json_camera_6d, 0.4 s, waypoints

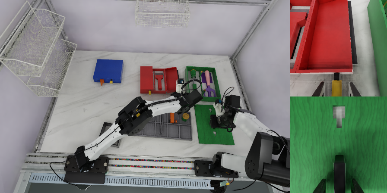R 375 147 890, -2 29 96, 100 4 0, 34. L 185 -12 967, -2 -34 94, 100 -1 2, 32. Camera 853, 2 -51 -86
{"right": {"position": [0.375, 0.147, 0.890], "rotation": [0.038, -0.957, 0.287, 0.999, 0.041, 0.004], "gripper": 0.034}, "left": {"position": [0.185, -0.012, 0.967], "rotation": [0.000, -0.941, -0.339, 1.000, -0.008, 0.023], "gripper": 0.032}}

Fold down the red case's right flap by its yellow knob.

{"right": {"position": [0.378, 0.140, 0.892], "rotation": [0.039, -0.957, 0.287, 0.999, 0.041, 0.001], "gripper": 0.034}, "left": {"position": [0.187, -0.013, 0.967], "rotation": [0.008, -0.941, -0.338, 1.000, 0.004, 0.014], "gripper": 0.032}}
